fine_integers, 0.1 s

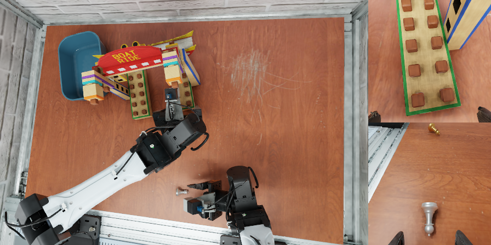R 148 -107 43, -7 89 -45, 100 8 -1, 51. L 414 -60 57, 66 4 -75, 10 -99 3, 93. Camera 318 -181 696, 9 17 -98, 7 -98 -17
14802,-10715,4299,-14734,-15891,-9003,5121,41415,-5966,5725,-29331,-1634,-10993,9259

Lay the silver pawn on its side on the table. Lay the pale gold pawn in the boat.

15039,-10211,4286,-14537,-15914,-9038,5216,36679,-4964,5500,-29655,-85,-9254,9352
